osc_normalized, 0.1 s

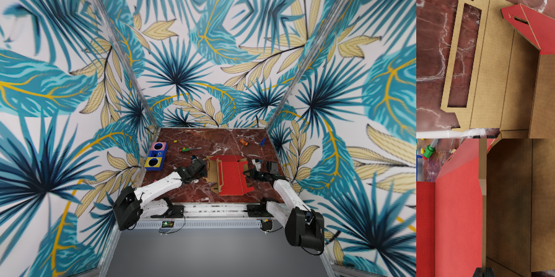R 216 -208 102, 42 71 -56, 1 -62 -78, 2. L 220 81 126, 47 -35 -81, 15 -87 47, 5. Camera -105 62 890, 63 -2 -78, -1 -100 2

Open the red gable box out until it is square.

[-0.009, -0.011, -0.001, 0.002, 0.005, 0.002, 1.00, 0.027, -0.009, -0.069, -0.096, 0.029, 0.011, 1.00]
